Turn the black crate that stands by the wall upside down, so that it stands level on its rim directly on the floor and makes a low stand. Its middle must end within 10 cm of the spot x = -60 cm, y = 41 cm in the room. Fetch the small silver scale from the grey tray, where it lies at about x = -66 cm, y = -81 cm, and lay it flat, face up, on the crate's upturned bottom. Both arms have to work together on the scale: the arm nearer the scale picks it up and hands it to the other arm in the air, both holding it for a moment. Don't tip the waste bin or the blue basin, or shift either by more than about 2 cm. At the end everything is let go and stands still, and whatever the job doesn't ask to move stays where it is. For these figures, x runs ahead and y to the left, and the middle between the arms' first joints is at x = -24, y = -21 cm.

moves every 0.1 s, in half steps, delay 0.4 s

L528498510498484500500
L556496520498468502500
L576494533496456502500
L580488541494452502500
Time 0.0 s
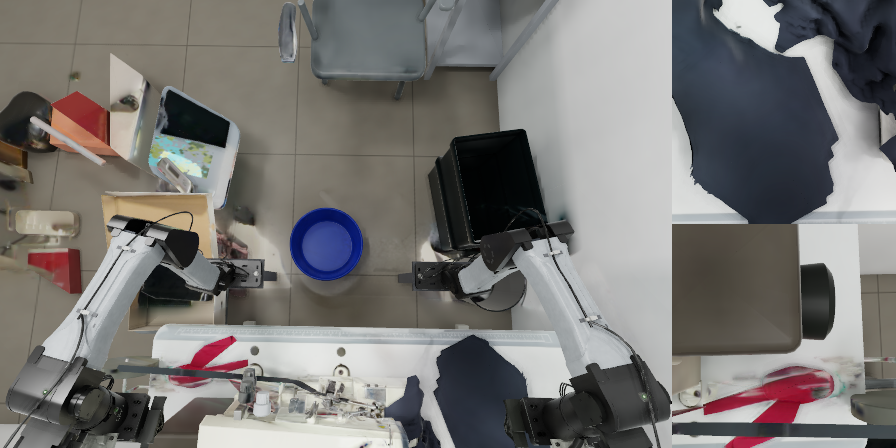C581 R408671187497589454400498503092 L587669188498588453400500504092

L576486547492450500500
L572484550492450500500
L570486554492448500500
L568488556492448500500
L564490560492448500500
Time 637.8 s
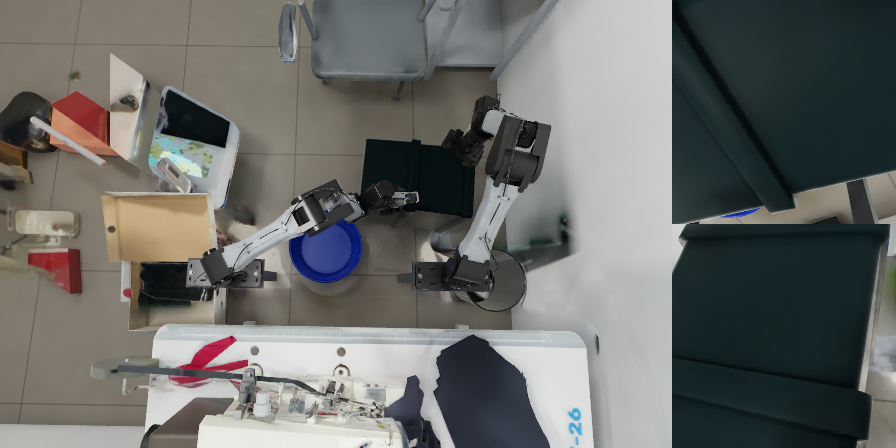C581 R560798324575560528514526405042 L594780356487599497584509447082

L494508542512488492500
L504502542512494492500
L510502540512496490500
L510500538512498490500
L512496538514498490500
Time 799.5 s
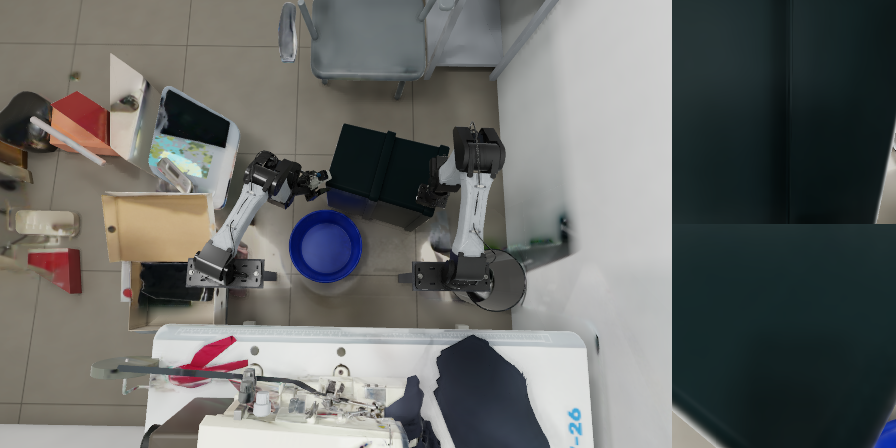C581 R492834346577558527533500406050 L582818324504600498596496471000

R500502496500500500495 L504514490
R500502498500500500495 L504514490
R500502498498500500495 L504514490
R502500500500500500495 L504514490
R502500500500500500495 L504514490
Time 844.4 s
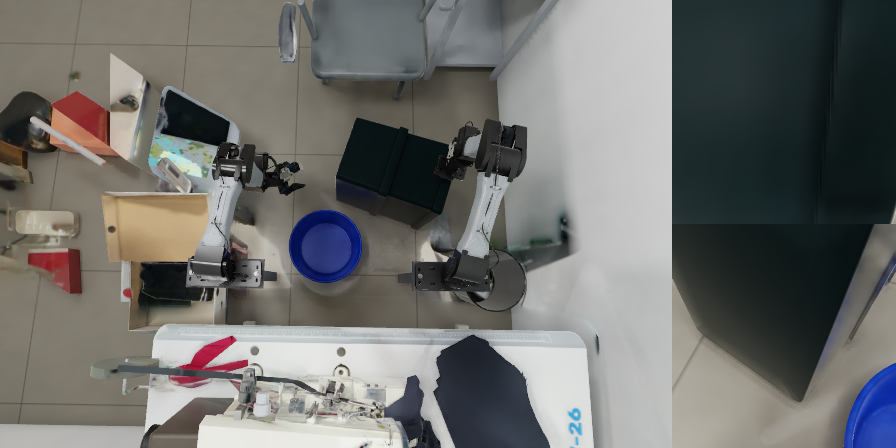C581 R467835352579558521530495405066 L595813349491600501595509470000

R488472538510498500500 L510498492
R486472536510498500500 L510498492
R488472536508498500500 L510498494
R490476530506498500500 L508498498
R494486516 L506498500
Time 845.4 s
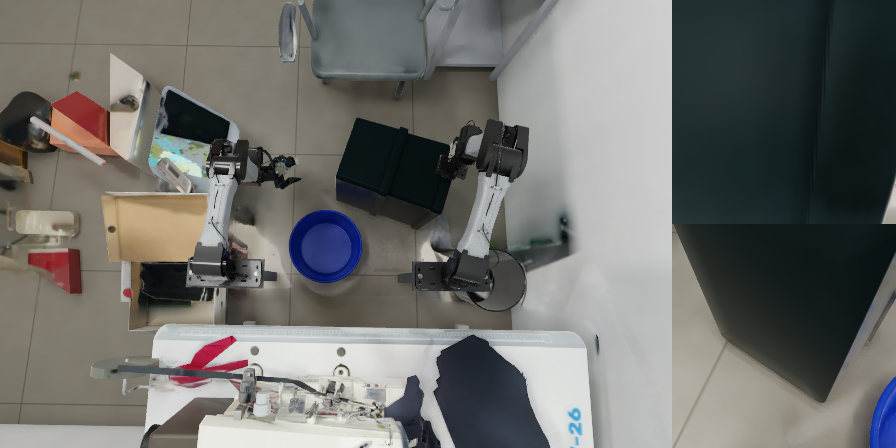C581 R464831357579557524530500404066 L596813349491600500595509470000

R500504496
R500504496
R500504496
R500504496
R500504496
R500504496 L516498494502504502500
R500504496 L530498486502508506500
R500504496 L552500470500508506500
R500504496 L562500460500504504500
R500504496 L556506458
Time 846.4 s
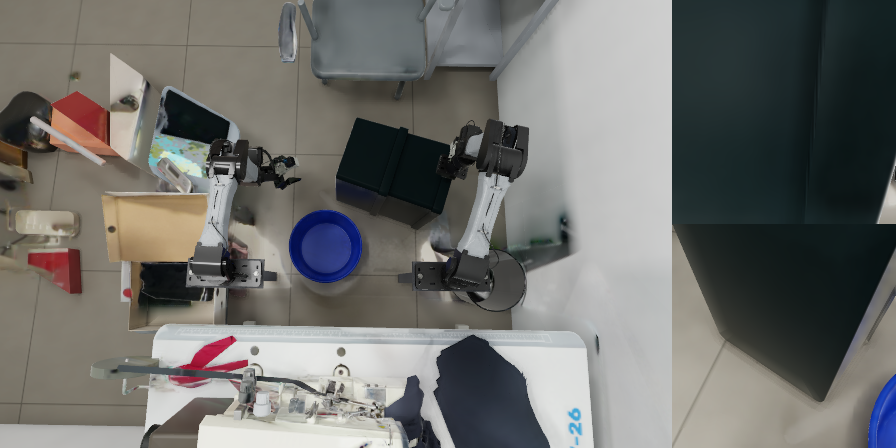C581 R463831357579557524529500404066 L597813349492600500595508470000

R500504496 L546512458
R500504496 L526528472500494504500
R500504496 L508544478500494504500
R500502496 L494558486500494504500
R500502496 L488562490
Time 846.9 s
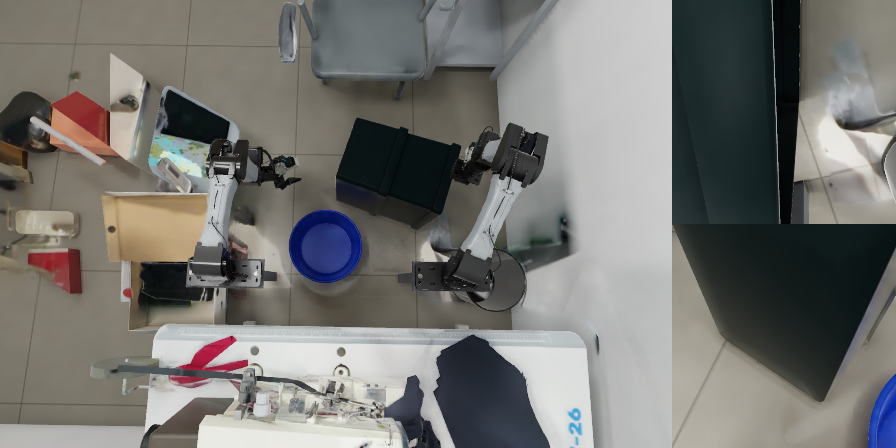C581 R463831357579557524529500404066 L610813344491600500593508465000

R500502496 L492548496
R500502496 L492536500
R500502496 L484522504
R500502496 L474514508
R500502496 L462510508502500506500
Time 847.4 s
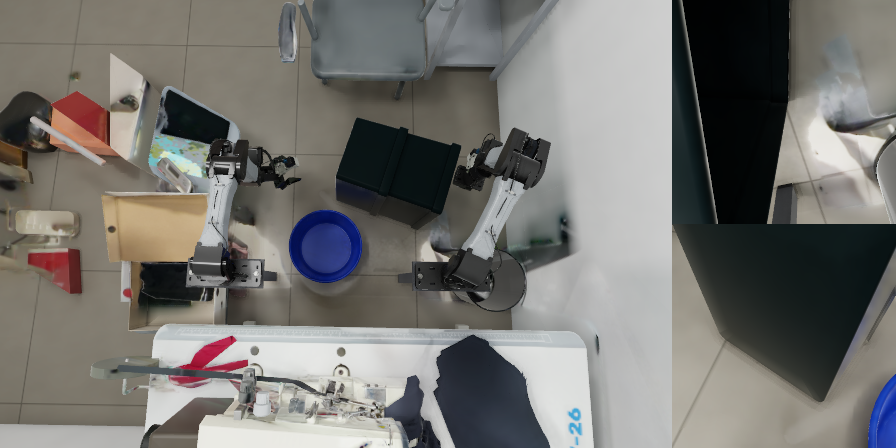C581 R463831357579557524529500404066 L613821341491600499594509467000

L452510510502500510500
L440508512504498514500
L434508512506498518500
L434508510506500518500
L436508506504500518500
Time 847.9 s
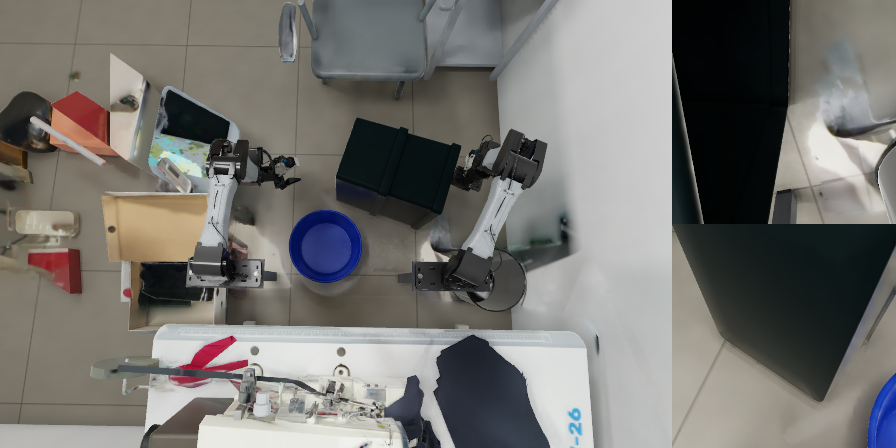C581 R463831357579557524529500404066 L612823341491600500594509467000

L434508504502500516500
L428508504500498516500
L424508505500498514500
L426508505500500514500
L432506506500500512500
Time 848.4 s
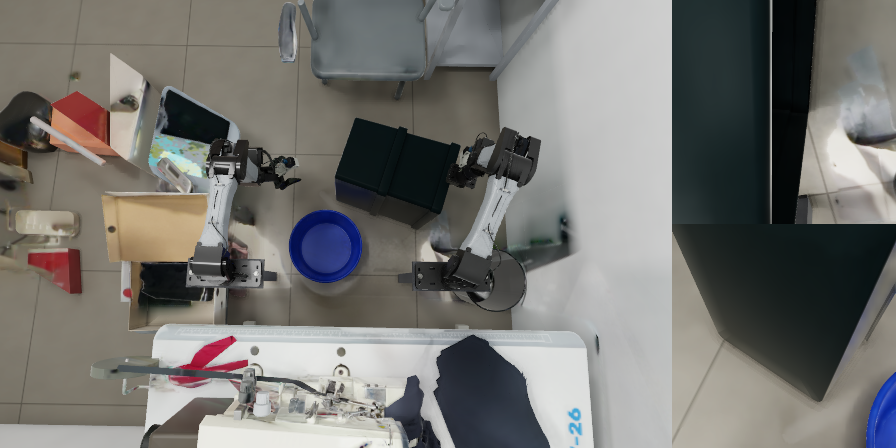C581 R463832356579557524529499404066 L607823344487599503594513469000

L432506506500500512500
L422506509502498514500
L412504513504496516500
L402504515504494518500
L392504517504494522500
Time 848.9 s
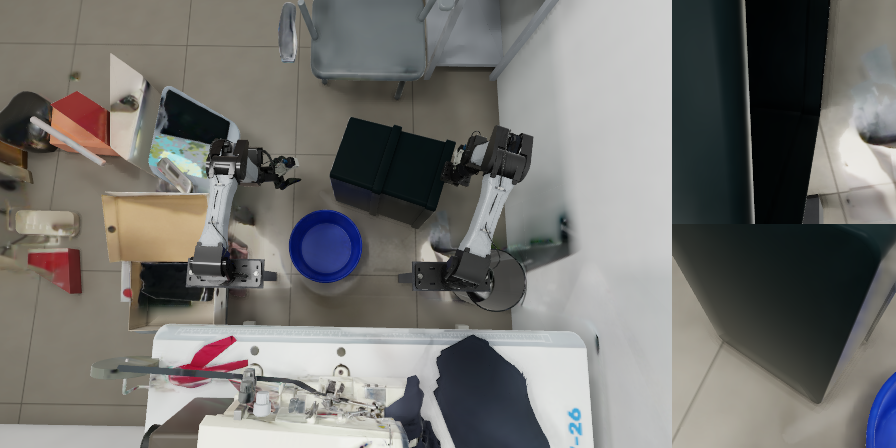C581 R463832356579557524529499404066 L602823346487599502594513468000

L388502519506494524500
L386502521506494526500
L388502519506492528500
L388500519506494528500
L388500521506492528500
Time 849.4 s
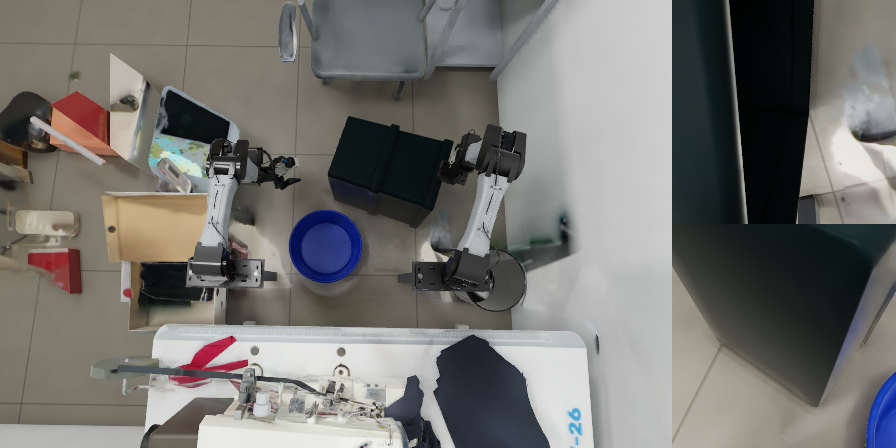C581 R463832356579557524529499404066 L600823347492600501594508466000

L388500523506492526500
L396500521506492526500
L406500515506492528500
L438506502502496520500
L468510490498498510500
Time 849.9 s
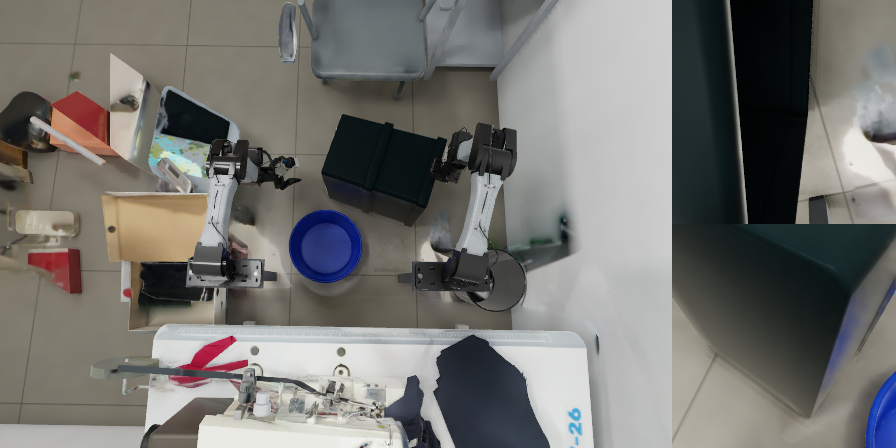C581 R463832356579557524529499404066 L593823349493600501594507466000

L486508482498500508500
L502504478498500506500
L498484470498500508500
L494464460498498506500
L482442456
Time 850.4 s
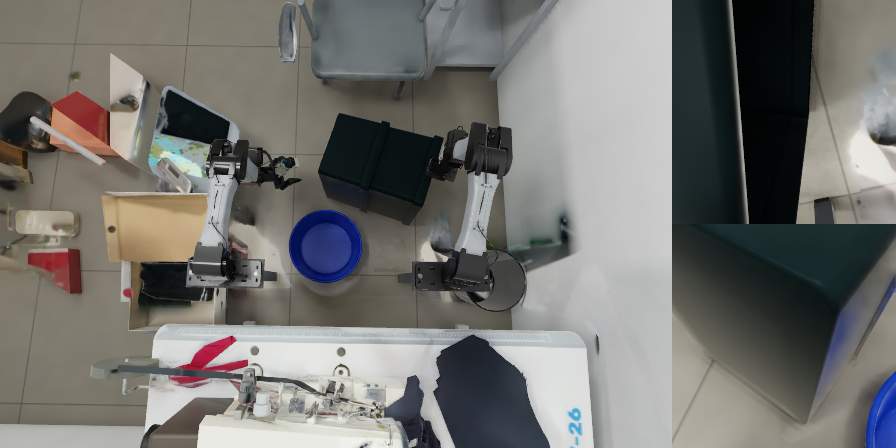C581 R463832356579557524529499404066 L591823350493600502594507466000

L474420476508498504500
L478432500510498504500
L480456512510498506500
L482478514508498504500
L482484506506498504500
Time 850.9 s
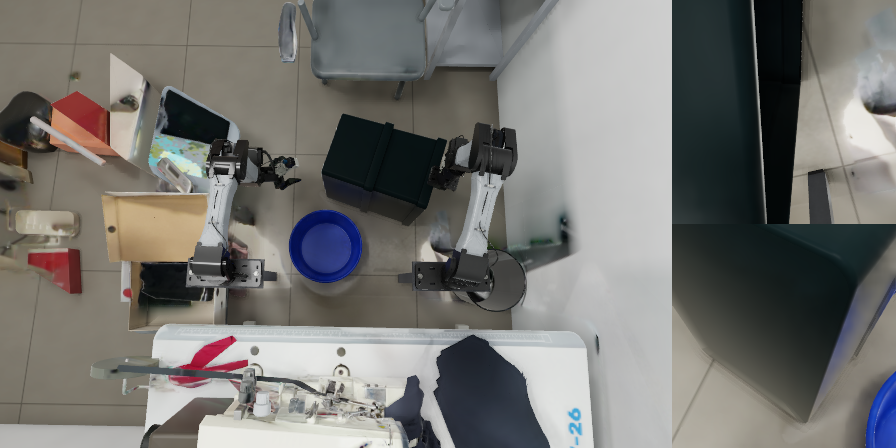C581 R463832356579557524529499404066 L591821340492600496594506465000

L484482508506498504500
L484482510506498504500
L488484514
L492488514
L496494506
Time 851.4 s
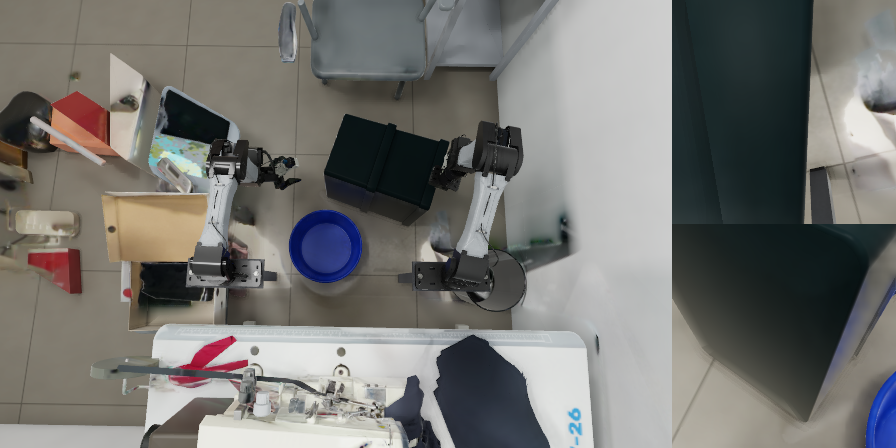C581 R463832356579557524529499404066 L591816339491600498594507465000

hold
hold
hold
hold
hold
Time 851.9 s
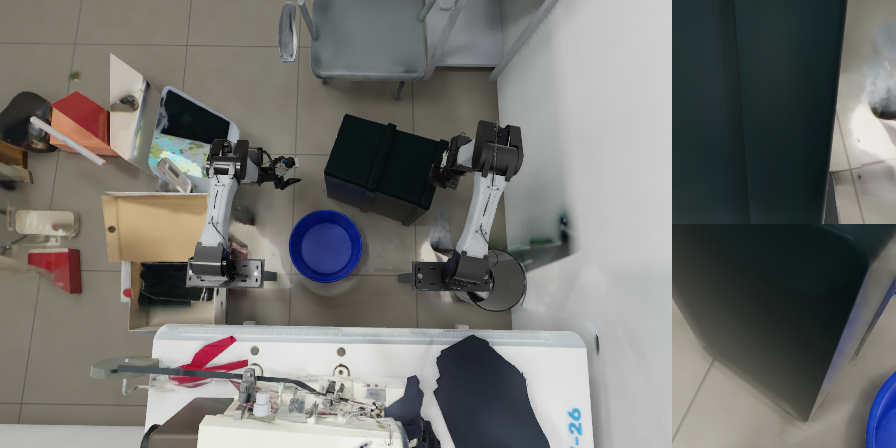C581 R463832356579557524529499404066 L589814341490599501594510467000

L522500514498502496500
L542498528496502492500
L566504546498502492500
L584514553500502492500
L572524524498500494500
L550550492492498496500
L526572470488496498500
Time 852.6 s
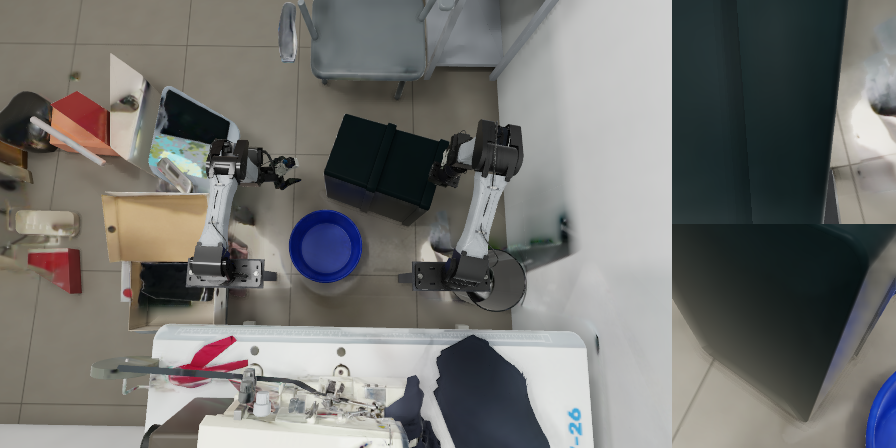C581 R463832356579557524529499404066 L589813341489599499594510467000

L516586468488496498500
L510588468488496498500
L512576472490498498500
L512566476492498498500
L502550482494498498500
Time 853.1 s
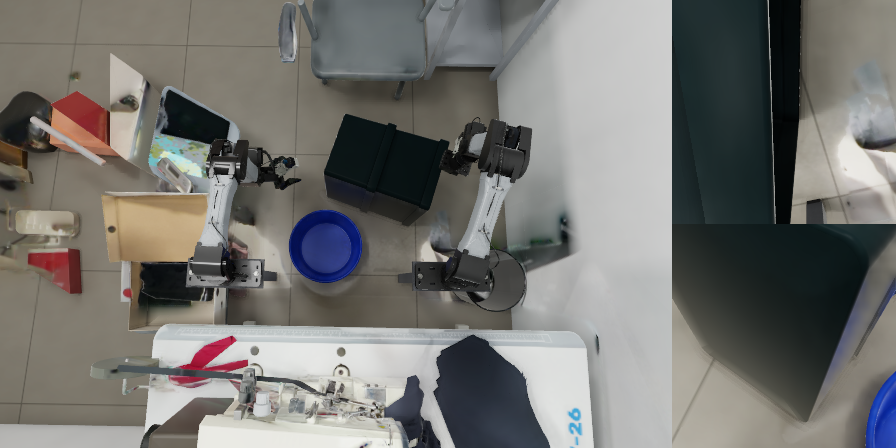C581 R463832356579557524529499404066 L600813353492600505593509465000

L494542486494498498500
L482534490496498500500
L472532492496498504500
L456530494498496510500
L448528498498496514500
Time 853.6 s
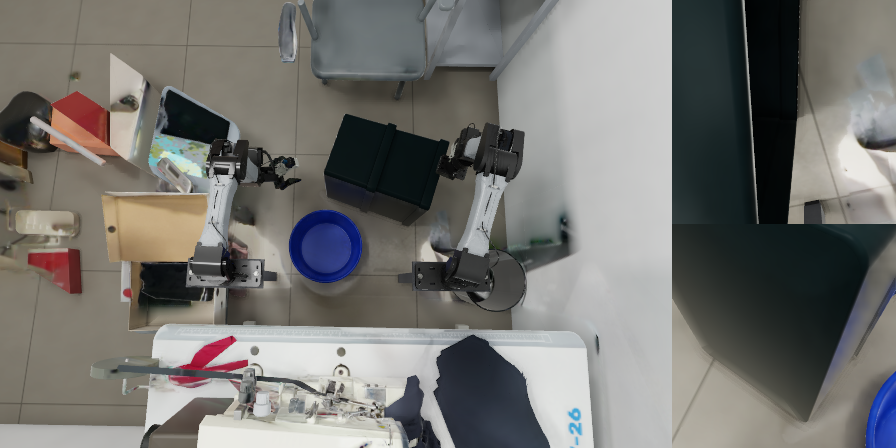C581 R463832356579557524529499404066 L599822352491600502594509466000

L442526500500496518500
L436526502500496520500
L438526498498496518500
L446528498498498512500
L444528496496498512500
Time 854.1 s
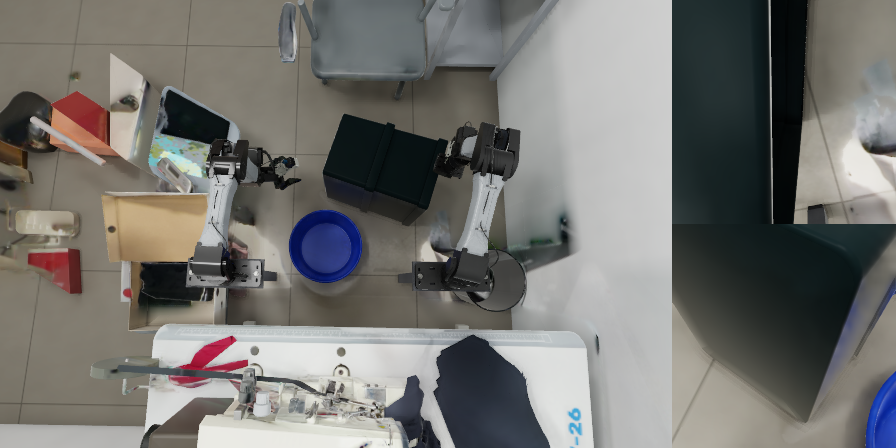C581 R463832356579557524529499404066 L596822354491600503594510467000

L436528500496496512500
L426526503498494514500
L418526505498494516500
L410528503498494520500
L406528503498496522500
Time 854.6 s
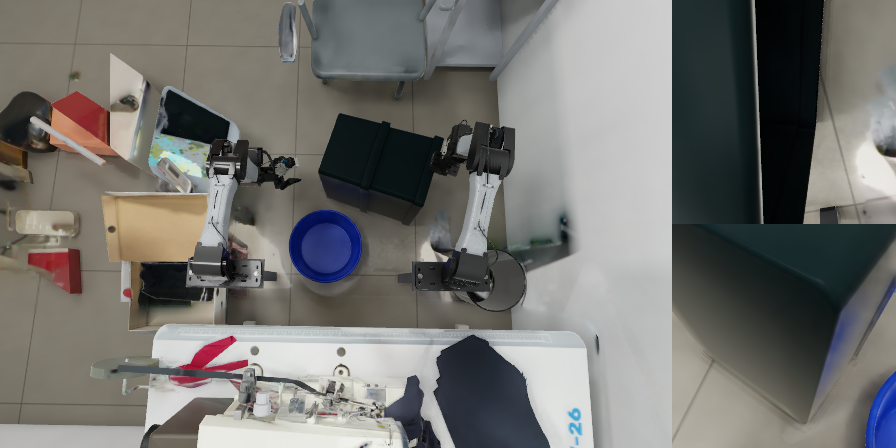C581 R463832356579557524529499404066 L592822356490599504594511467000

L412528499498496524500
L420528493498496524500
L428530490496496524500
L434530488496496522500
L462534478494498514500
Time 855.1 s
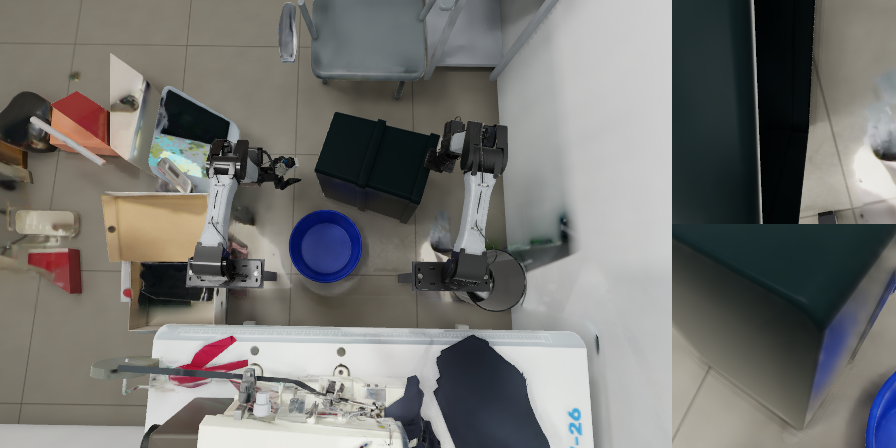C581 R463832356579557524529499404066 L589821358493600504594508468000

L492538466490500506500
L498540462490500504500
L522536454490500504500
L546530446490502502500
L542530448490500502500
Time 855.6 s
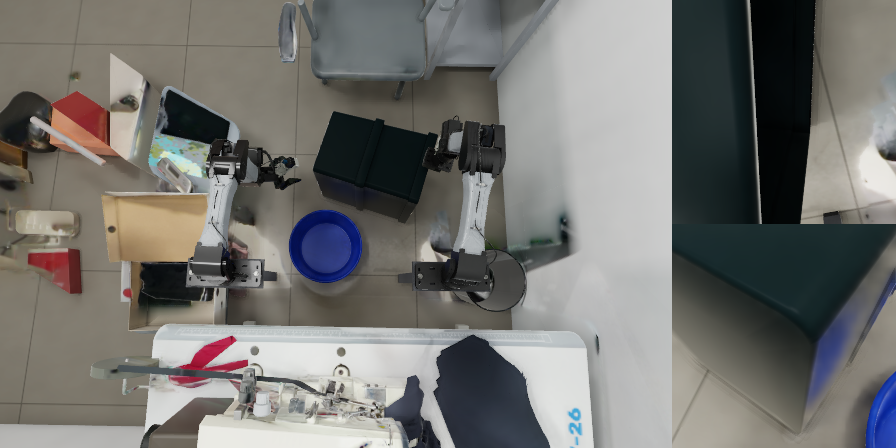C581 R463832356579557524529499404066 L588821359493600504594508467000

L536508442490500500500
L520482446492498500500
L498454440494496500500
L490428462
L496442488506496498500
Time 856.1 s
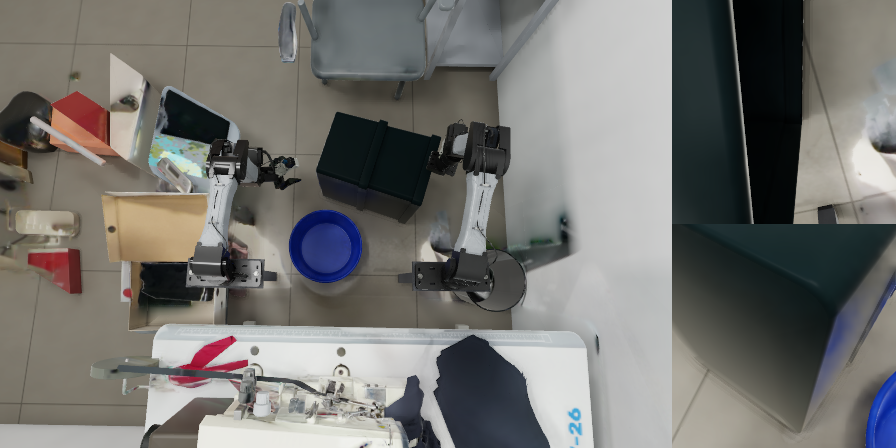C581 R463832356579557524529499404066 L592823355493600502593507465000

L500470500
hold
L498506488
L500506492
L500504494
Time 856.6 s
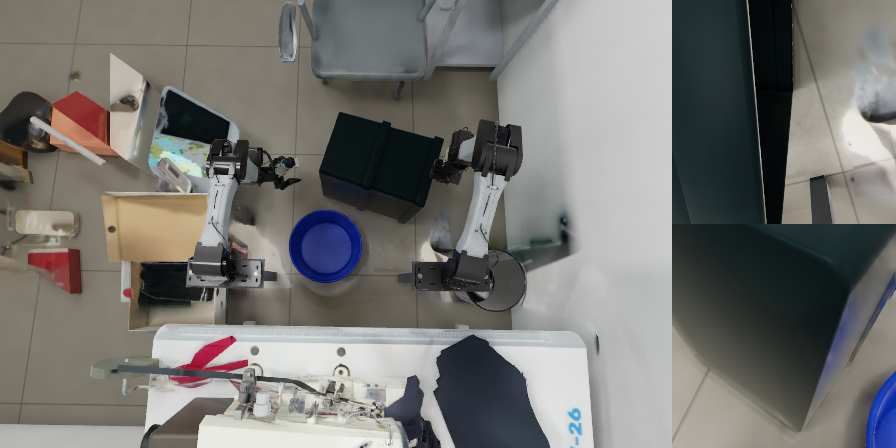C581 R463832356579557524529499404066 L592814345493600500593506465000

L500504496
L500504496
L500504496
L500504496
L500504496
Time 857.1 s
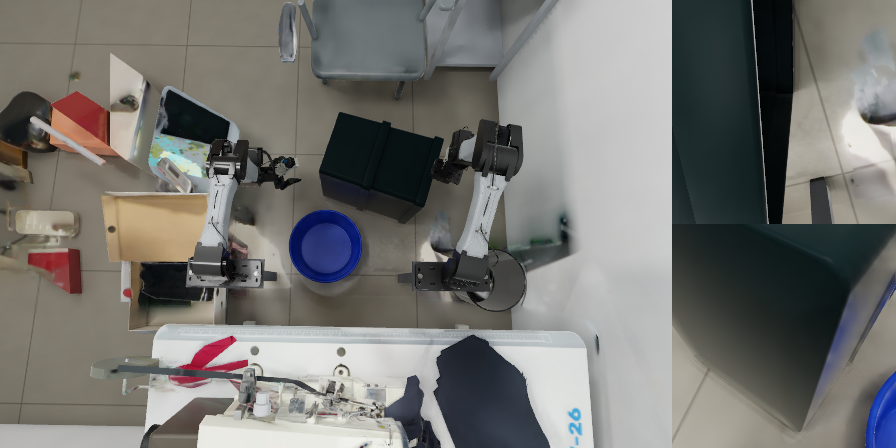C581 R463832356579557524529499404066 L592813345493600500593506465000

L500504496
L500504496
L500504496
L500504496
L500504496
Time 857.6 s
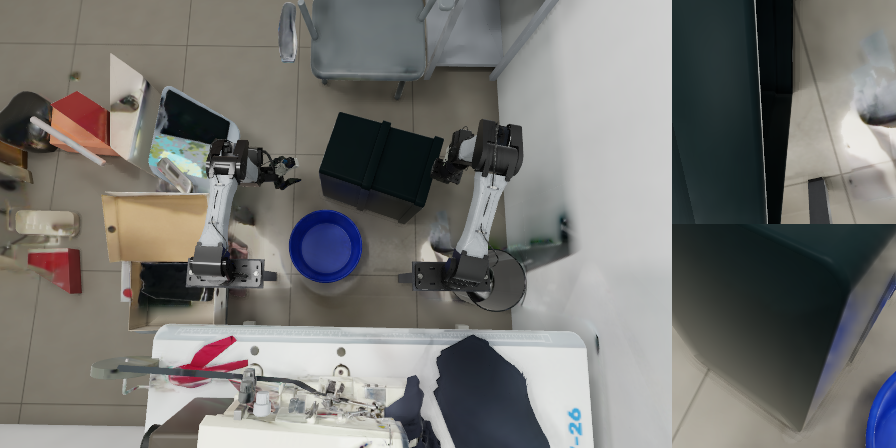C581 R463832356579557524529499404066 L592813345493600500594506466000

R508502502 L492502492498500502500
R516504502500502502500 L482500486500500504500
R538506502 L464502468500500508500
R556510504 L450502454502502510500
R572512506 L440500450504502512500
R570514508 L440494458504504514500
R548510512496496502500 L458488480504506512500
R538508514496494502500 L466488494508508510500
R534506518498494502500 L470488502510508508500
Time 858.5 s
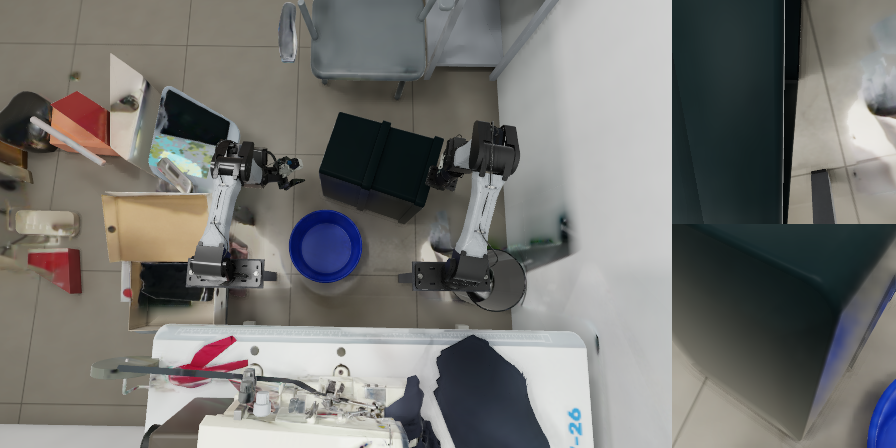C581 R469832356579557523528501404066 L586816337491600499595508468000

R538506516 L468490494506508508500
R538506514 L472494496504506508500
R532504514 L480496502504508506500
R524502514 L486498504504508506500
R522502514 L490502502502506504500
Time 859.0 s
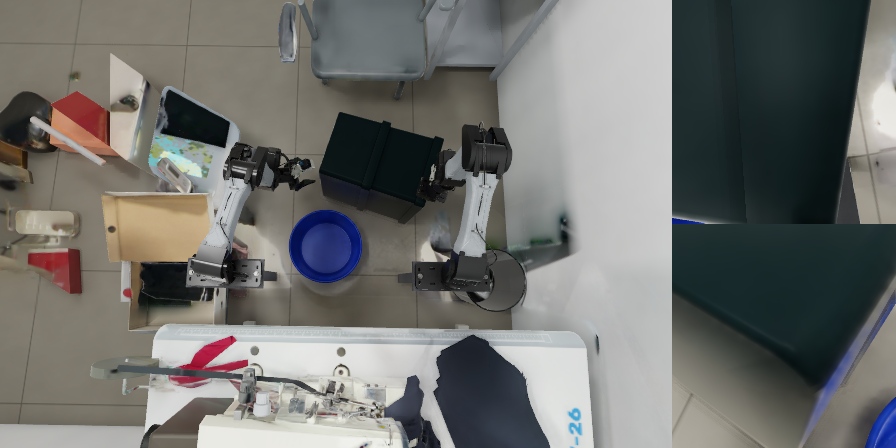C581 R478834356579557522528499404066 L578817329486599500594513469000

R520502514 L494506500500506504500
R516502512 L494508498500506504500
R512500512 L496510498500506504500
R508498514 L498512494
R508496514 L498516488496504502500
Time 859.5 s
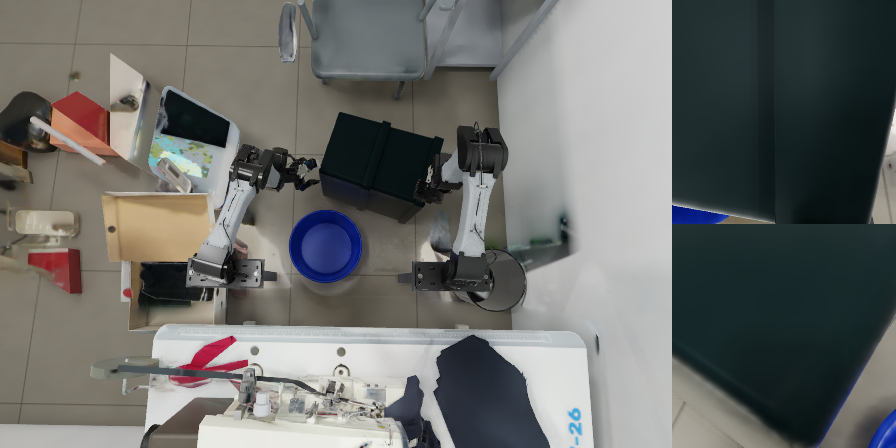C581 R483835356579558522528498404066 L575817329484599503594516469000

R508496514 L500516488496504500500
R508498510 L502516488496504500500
R506498508 L502512494
R502500504 L502510496
L502510498
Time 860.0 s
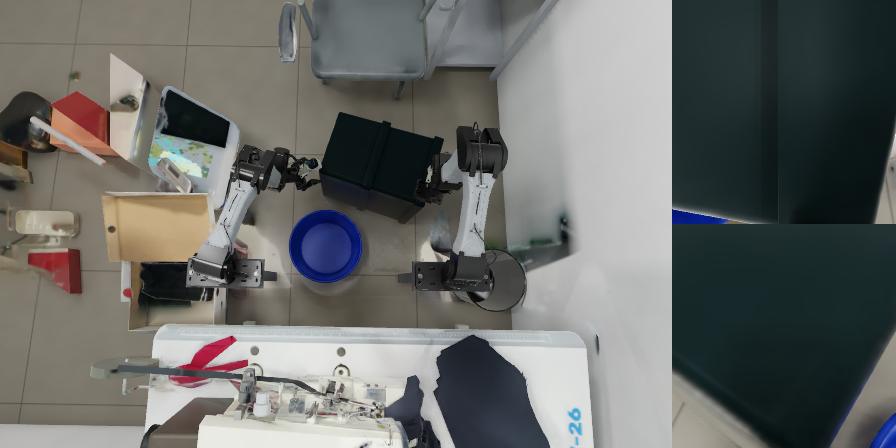C581 R484836356578558522529498404066 L575818329484599503593516468000

L502510496
L502510498
L502508498
L502508498
L502508498
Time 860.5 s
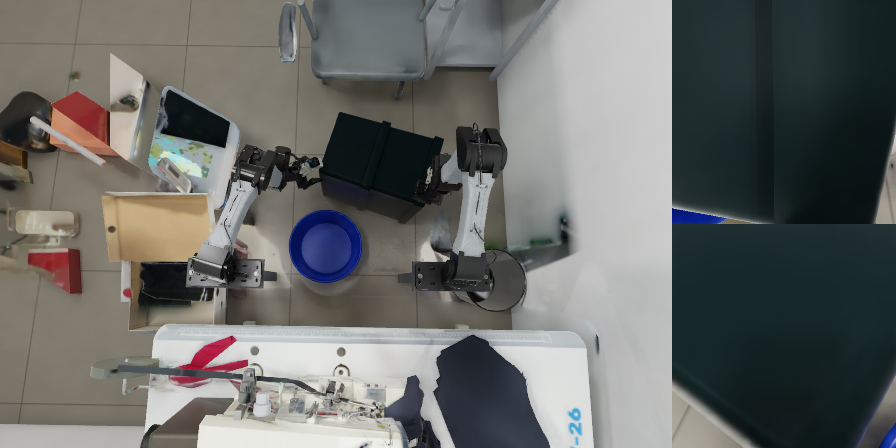C581 R485835358578558523529500404066 L575819328484599503593516468000

L502508498
L502508498
L502508498
L502508498
L502508498
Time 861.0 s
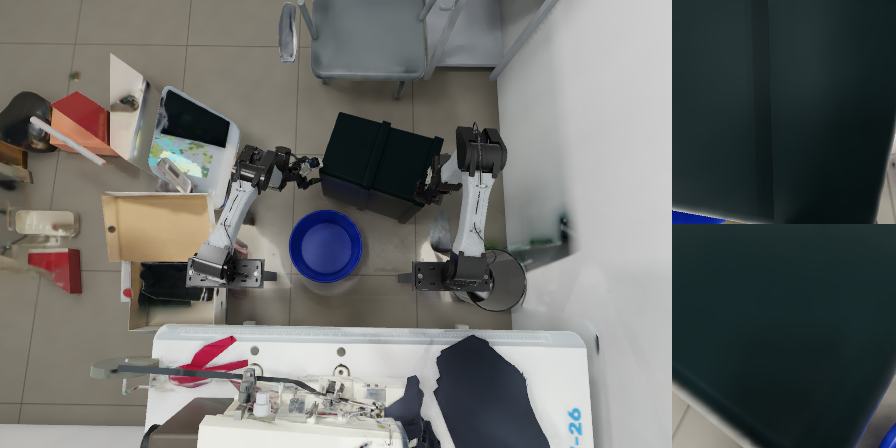C581 R485835358578558523529500404066 L575819328484599503593516467000

L502508498
L502508498
R504498502 L506508496498502498500
R508496502 L512510494498502496500
R512494502 L512512492
R516492502 L514512492498502494500
R514492504 L514514490498502494500
R512490506 L516516490498502494500
R508490508502498500495 L516516488498502492500
R506490510502500500495 L516518486496502492500
R504492508500500500495 L516518486496502492500
R504492508500500500495 L516518486496502492500
R504492506500500500495 L516518486496502492500
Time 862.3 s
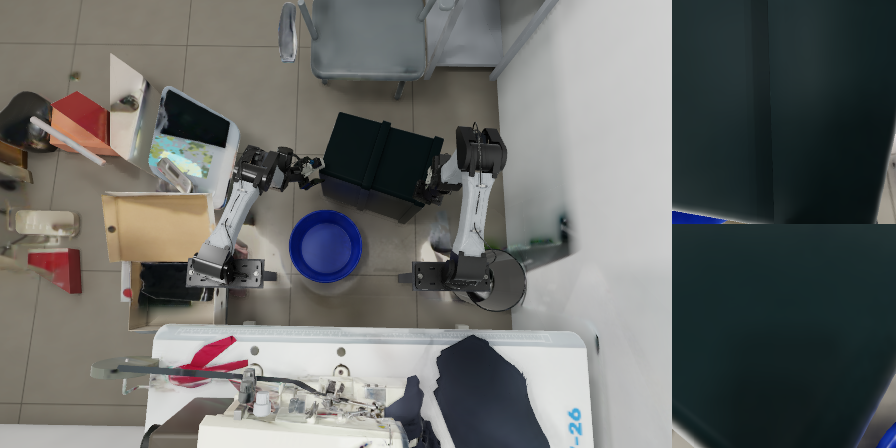C581 R486836357578558523529499404066 L575819328484599503593516467000

R504492508500500500495 L516518486498502492500
R504492508500500500495 L516518486498502492500
R502490508502500500495 L516518486496502492500
R504490510504500498495 L516518486496502492500
R502490510502500498495 L516518486496502492500
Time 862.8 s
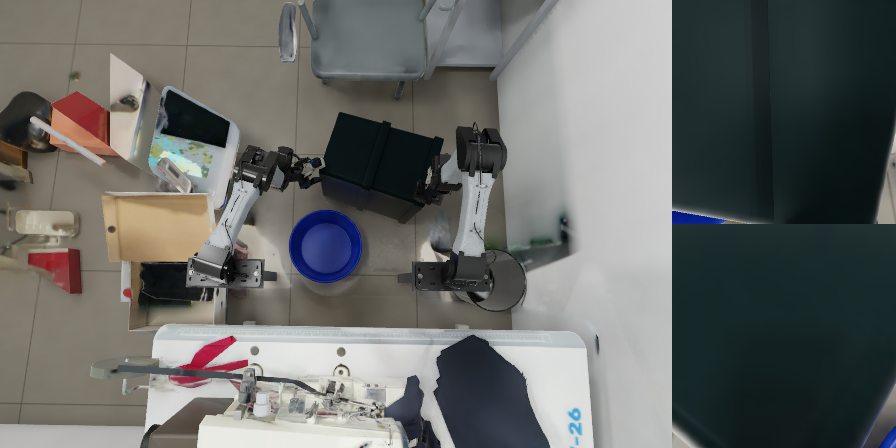C581 R487835357578558523529499404056 L575819328484599503593516467000

R502490510502500500495 L516518486496502492500
R504490508502500498495 L516518486498502492500
R504490508502500498495 L516518486496502492500
R504490506502500498495 L516518486496502492500
R504490504502502498495 L516518486496502492500
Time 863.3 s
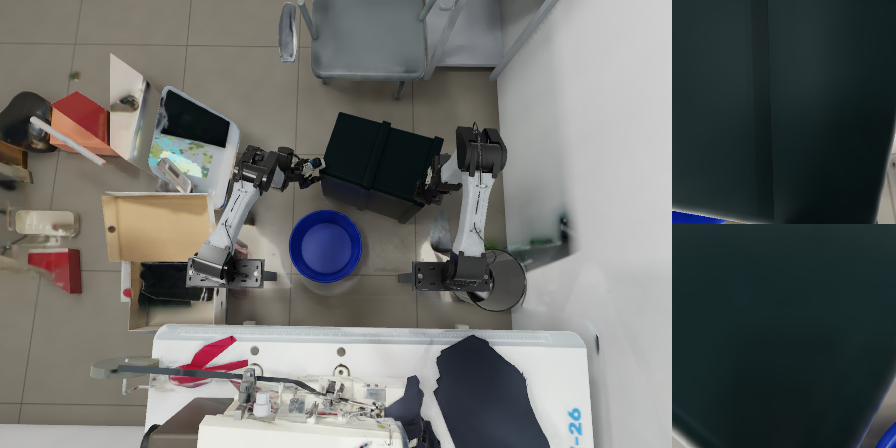C581 R487836357578559523529498404047 L575819328484599503593516467000

R504490504502502498495 L516518486498502492500
R504490504502502498495 L516518486498502492500
R504490504502502498508 L516518486496502492500
R506492504 L516518486496502492500
R506492504 L516518486496502492500
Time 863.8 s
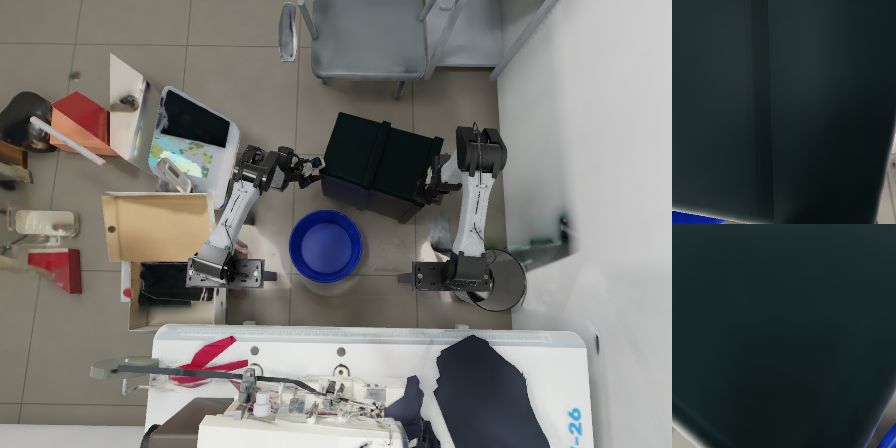C581 R486836357577559523530498405042 L575819328484599503593516467000

R504492506 L516518486498502492500
R504492504 L516518486498502492500
R504492504 L516518486496502492500
R514482504504504494500 L520518486496502490500
R524472506506508490500 L524518486496502490500
R538456506508514484500 L524518486496502490500
R552440508512520478500 L524518486496502490500
R566424508514526472500 L522518486496502490500
R578410509516532468500 L522518488496502490500
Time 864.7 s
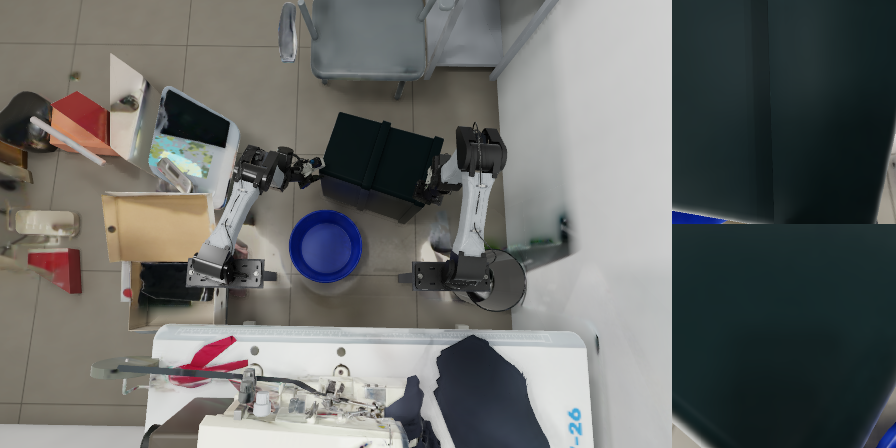C581 R486836357578559523530498405040 L575819328484599503593516467000

R578412505516530470500 L526516488496502490500
R578412503516530472500 L528514488498502490500
R578414501514528476500 L530512492500502492500
R578416497512526478500 L530512490498500490500
R500500500500500500500 L500500500500500500500
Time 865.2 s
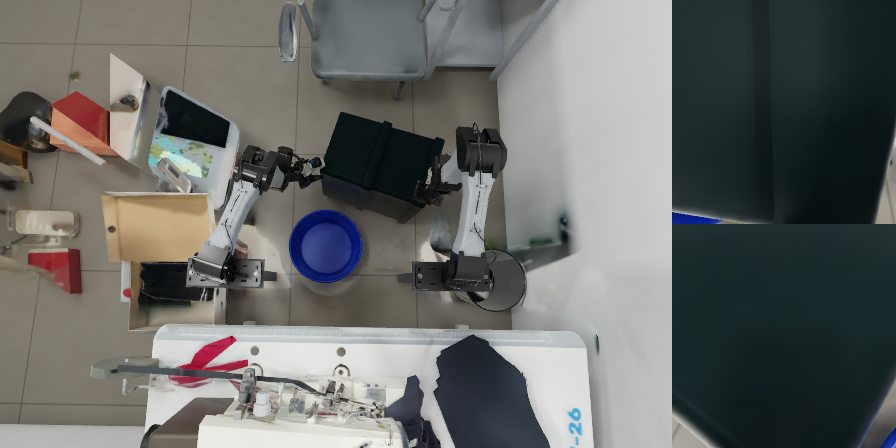C581 R487834357579557523529499404040 L576819327485599501593515467000

R500500500 L500500500
R506496500 L494502502
R508496498 L496502500
R508496498
R508496498 L496498500
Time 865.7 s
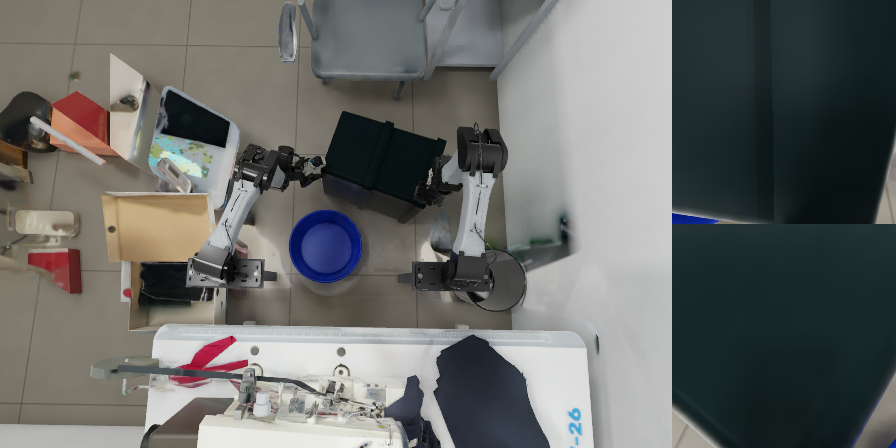C581 R488832358579556525529500404040 L576819327485599501593515466000

R506496498 L496494500
R506496498 L496492500
R508496498 L496490500
R506496498 L496490500
R506496498 L496490500
R506496498 L496490500
R506496498 L496490500
R506496498 L496490500
R506496498 L496490500
R506496498 L496490500
R506496498 L496490500
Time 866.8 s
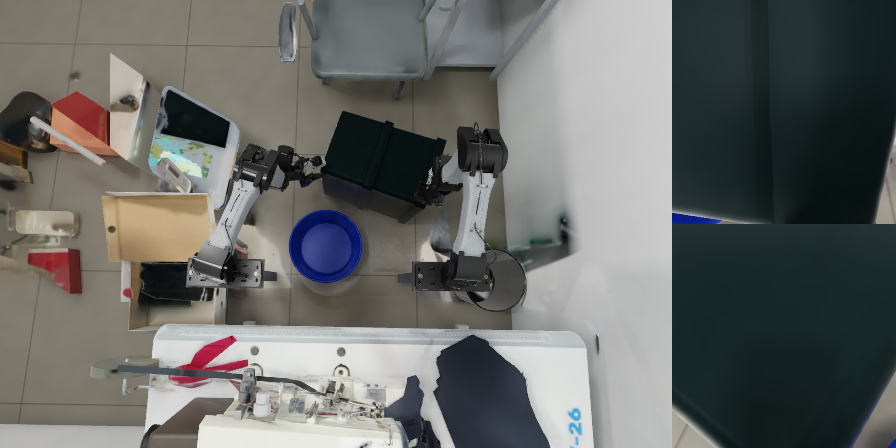C581 R488832358579556524529500404040 L576819327485599501593515466000

R506496498 L496490500
R506496498 L496490500
R506496500 L496490500
R506498498 L496490500
R506498498 L496490500
R504498496 L496490500
R504500496 L498492500
R504500496 L498492500
R504500496 L498488502
R504500496 L498486502
R502502494 L500484504
R500504492 L502484506
R500508492 L502486506
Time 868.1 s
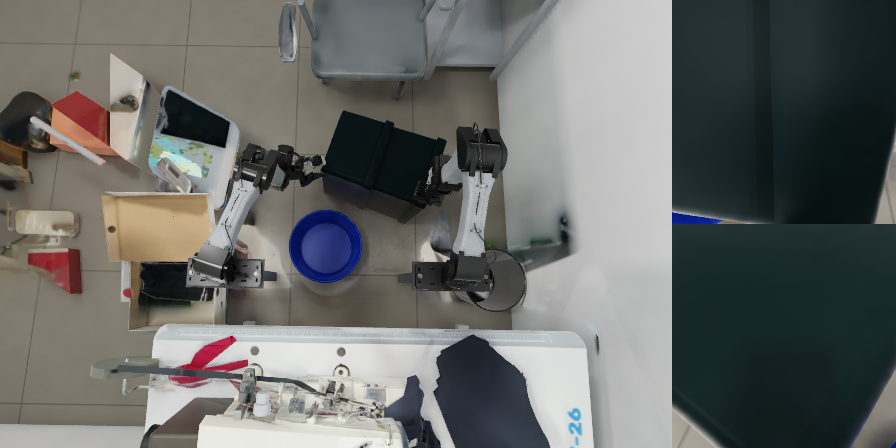C581 R488832359580555524529500404040 L576819327486599501593514466000

R498508494 L502488510
R496510494498496504500 L502488514
R496510494498496504500 L504486514
R496510494498496504500 L504486514
R496510494498496504500 L504488514
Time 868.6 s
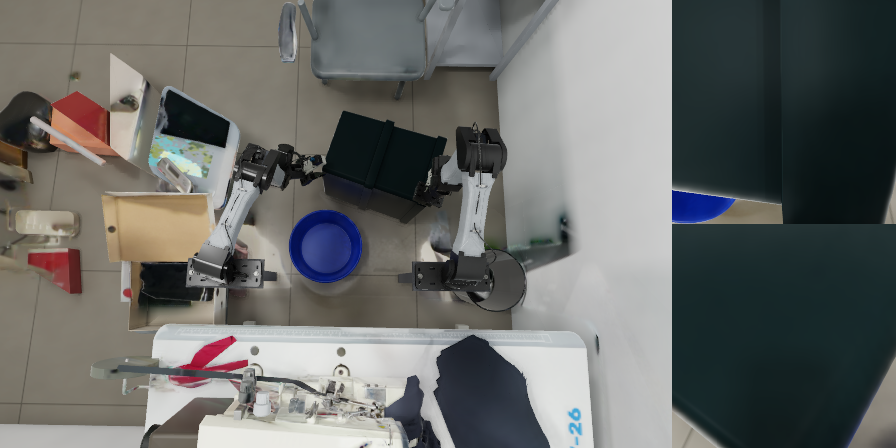C581 R489830359581553523527501404040 L576819326486599500593514466000

R494510494498496504500 L504494510
R494510494498496504500 L502498502
R494510494496496504500
R494510496496498504500
R494510496496498504500
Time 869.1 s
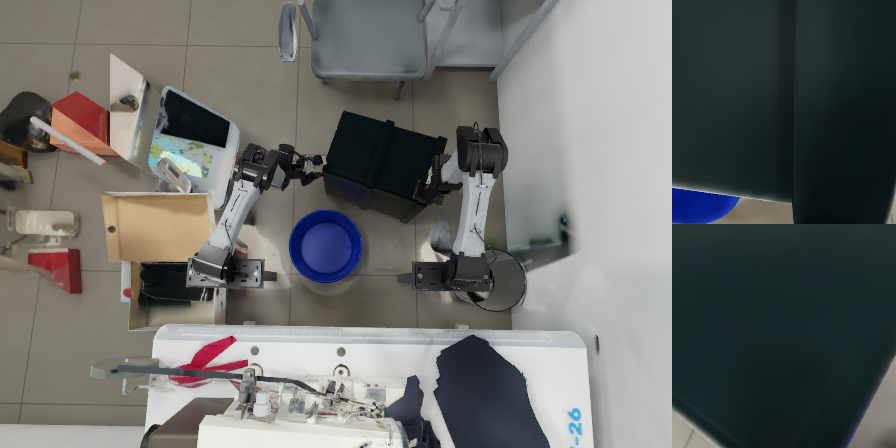C581 R489830359581553524527501404040 L576817327486599501593514466000

R494508496
R494508496
R494508496
R494508496
R494508496494500506527 L502502502500502496500
R494508496492504508527 L504504502500504492500
R492504506498502506514 L506504502498504490500
R490496520 L504504502496504488500
R490498524506498500500 L502504506498502488500
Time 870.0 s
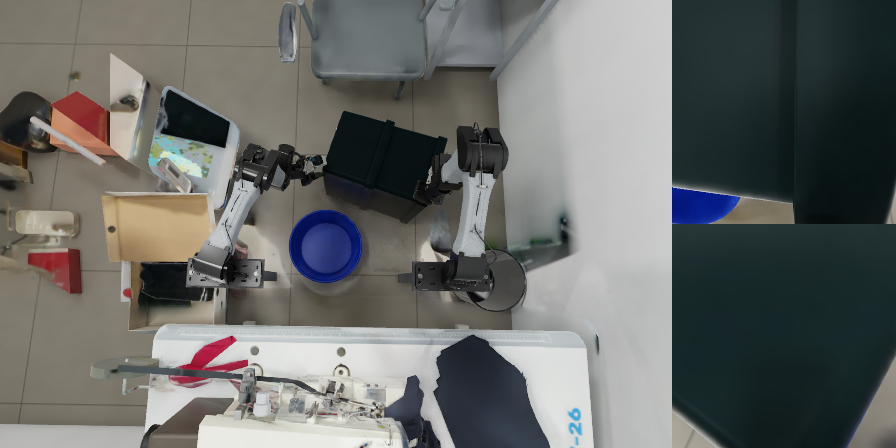C581 R490831358581554523527501404046 L576817327486599501593514466000

R490504526506498500500 L504502512500500488500
R490510526506498498500 L504502516500500488500
R488516524506496498500 L504502518502500490500
R484522512 L502502520504500494500
R478530498 L500502516
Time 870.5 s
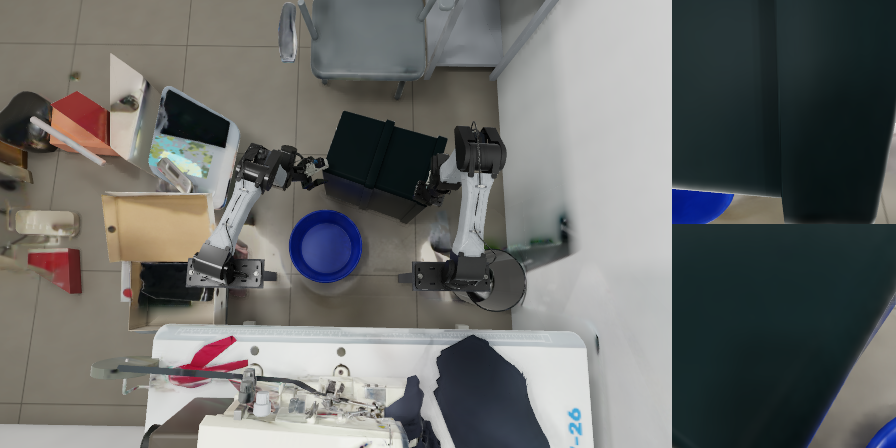C581 R490833355579558518525497403066 L576817326490600499593509464000

R476532492 L500502514
R476530492 L500502514
R476530492 L500502512
R476530490 L498502506
R476526490
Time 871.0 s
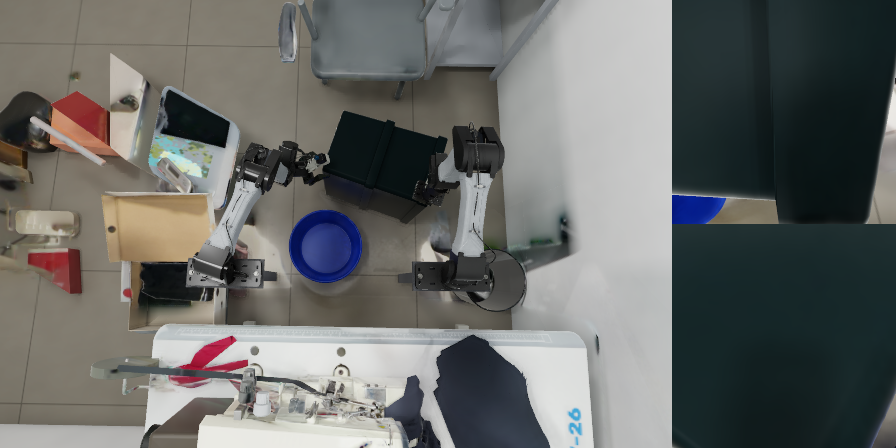C581 R492831360580556520524500403066 L577817326494600498593505464000

R482516496 L500502496
R488506504
R490498514
R494496514 L500502496
R496498506
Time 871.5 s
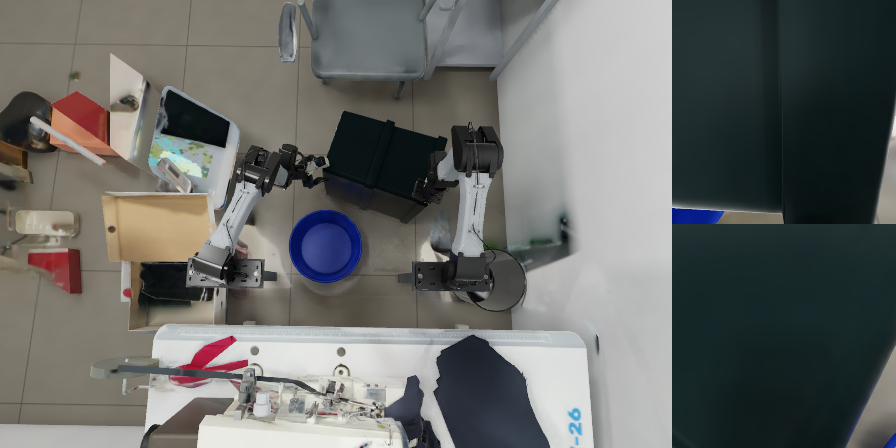C581 R491835357580557519524498403067 L577817328495600500593505464000

hold
L500502496
hold
hold
R504500502 L500506498
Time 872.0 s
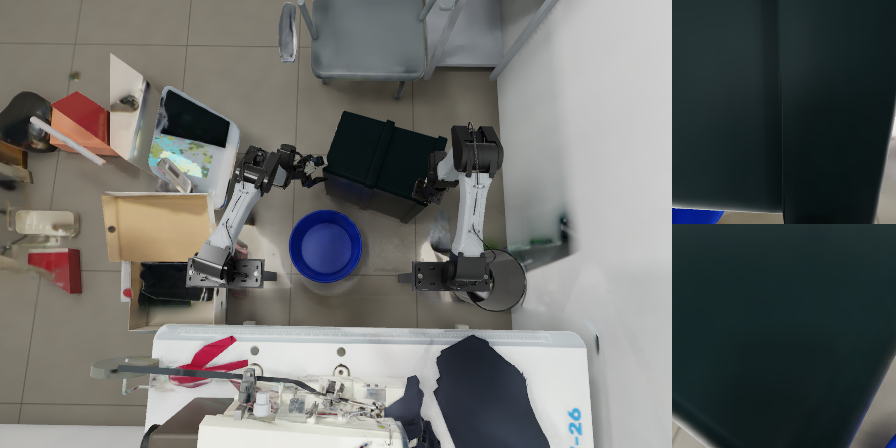C581 R489835358580557520525499403067 L577817328495600500593505465000

R508502504 L500510498
R510502508 L500512498
R514504508 L500514498
R510508502 L502518492
R506510496 L502520488496500498500
R504510492496500502495 L502520484
R504510492496500502495 L504520484
R504508492496500502495 L504520482
R504508494496500502495 L504522484496500498500
R504506494496500502495 L504520486
